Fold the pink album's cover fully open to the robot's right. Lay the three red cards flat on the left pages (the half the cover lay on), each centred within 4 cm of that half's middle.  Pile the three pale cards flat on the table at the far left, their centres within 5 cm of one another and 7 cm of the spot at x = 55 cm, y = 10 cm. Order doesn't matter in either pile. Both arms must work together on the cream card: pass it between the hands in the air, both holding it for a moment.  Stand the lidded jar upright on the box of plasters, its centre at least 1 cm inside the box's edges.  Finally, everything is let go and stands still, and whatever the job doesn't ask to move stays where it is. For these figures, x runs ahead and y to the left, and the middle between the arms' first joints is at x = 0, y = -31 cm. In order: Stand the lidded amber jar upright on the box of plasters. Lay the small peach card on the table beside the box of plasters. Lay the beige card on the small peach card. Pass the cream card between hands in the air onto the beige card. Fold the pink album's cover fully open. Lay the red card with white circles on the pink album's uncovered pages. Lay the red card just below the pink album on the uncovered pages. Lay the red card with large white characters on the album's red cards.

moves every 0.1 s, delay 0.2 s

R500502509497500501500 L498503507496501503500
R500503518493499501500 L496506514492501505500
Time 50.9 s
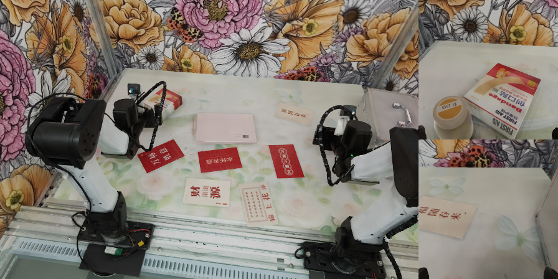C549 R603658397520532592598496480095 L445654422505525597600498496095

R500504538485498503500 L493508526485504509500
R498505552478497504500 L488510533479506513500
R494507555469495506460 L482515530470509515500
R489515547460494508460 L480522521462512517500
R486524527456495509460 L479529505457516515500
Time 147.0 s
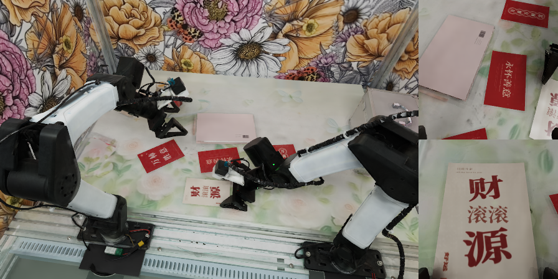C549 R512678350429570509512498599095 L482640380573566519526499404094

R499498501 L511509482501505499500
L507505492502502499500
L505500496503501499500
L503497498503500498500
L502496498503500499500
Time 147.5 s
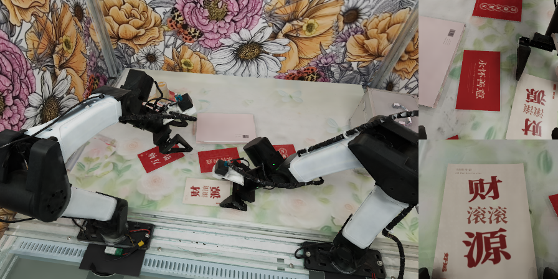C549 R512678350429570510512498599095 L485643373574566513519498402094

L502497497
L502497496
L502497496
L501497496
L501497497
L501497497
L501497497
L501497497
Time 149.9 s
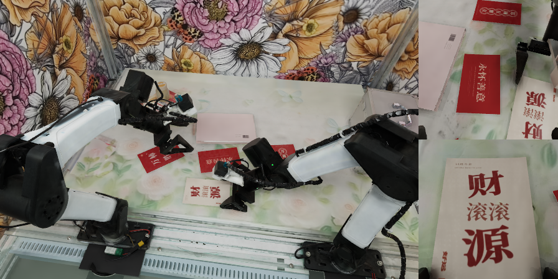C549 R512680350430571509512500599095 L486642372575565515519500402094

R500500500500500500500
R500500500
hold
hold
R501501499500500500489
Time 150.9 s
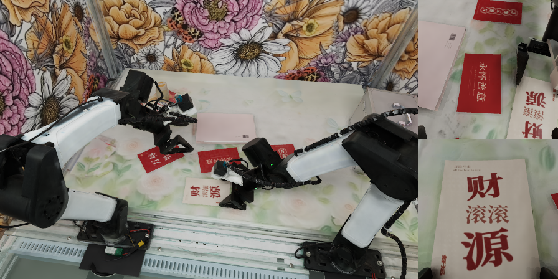C549 R512680350430570509512499599089 L486642372574565515519500402094

R501503499500500500505
R501503499
R501503499
R501503499
R501503499
R502504498
R502503498
R502503498
R502503498
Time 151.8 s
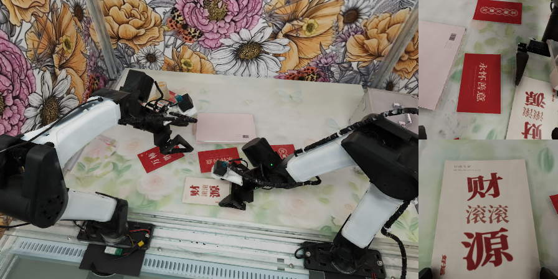C549 R511679351429570510512498599089 L486642372574565515519500402094

R502503498
R502503498
R502503498
R502503498
R502503498
R502503498
R502503498
R502503498
R502503498
R502503498
R502503498
R502503498
R502502498
R502503498
R501495499
R500487500
R499471502
R497456504
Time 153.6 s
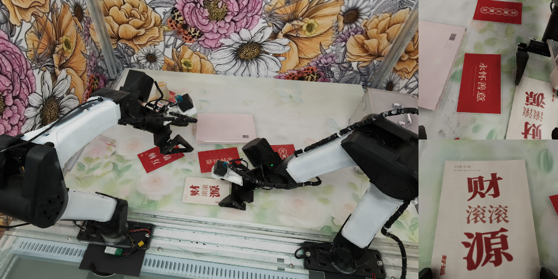C549 R512680350429570509512499599089 L486642372574565515519500402094

R497439516501494499500
R497428526503489499500
R502438533502484499500
R509454529500480498500
R512475519496479497500
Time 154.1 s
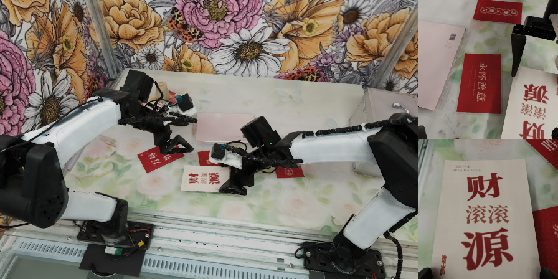C549 R510660360431572508507497600089 L486642372574565515519500402094

R513484513495480499500
R510482510496482502500
R507477511498485505500
R502478507500488506500
R501480506500491506500
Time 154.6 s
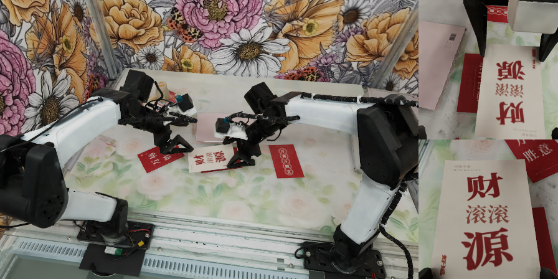C549 R515656371435575492490501599089 L486642372574565515519500402094

R500483506500493506500
R500483510500495506500
R499483511501496506500
R498483509501496506500
R497483508501497505500
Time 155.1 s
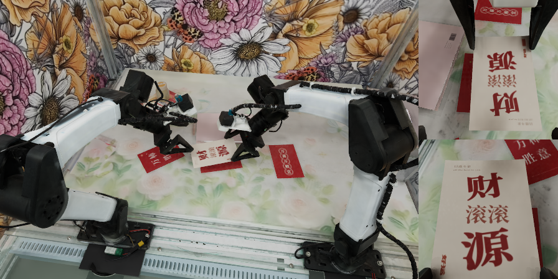C549 R517654375434574488484502599089 L486642372574565515519500402094

R498484509501497505500
R498484510501498505500
R498485508501498505500
R497485505501498505500
R496485502501498505500
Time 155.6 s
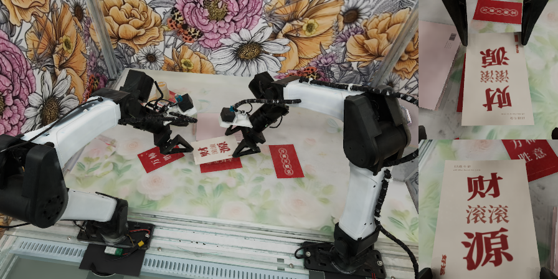C549 R518654378434574487483502598089 L486642372574565515519500402094

R495484502501499505500
R495484503501499505500
R495484503501499506500
R495484503501499506500
R495484503502499505500
R495484504502499505500
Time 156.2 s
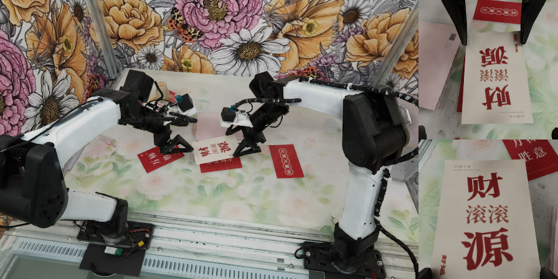C549 R518654377434574486482503598089 L486642372574565515519500402094

R496484504502499505500
R495484504502499505500
R495485504502499505500
R495484504502499505500
R496484504502499505500
R495484504502499505500
R495485504502499505500
R495484504502499505500
R496484504502499505500
R495484504502499505500
R495484504502499505500
R495484504502499505500
R496484504502499505500
R495484504502499505500
R496486503501499505500
R497488502501499504500
R497489502501499504500
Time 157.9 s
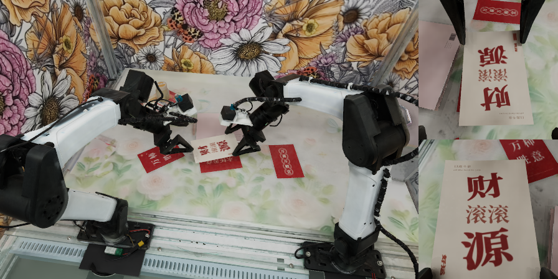C549 R518653378433573486482502598089 L486642372574565515519500402094

R497489502501499503500
R497489502501500503500
R497489502501500503500 L506504500500499499500
R498490502501500503500 L512508500501498498500
R498490502501500503500 L511508501501498498500
R498490502501500503500 L509507504501496498500
R498490502501500503500 L507506508502496498500
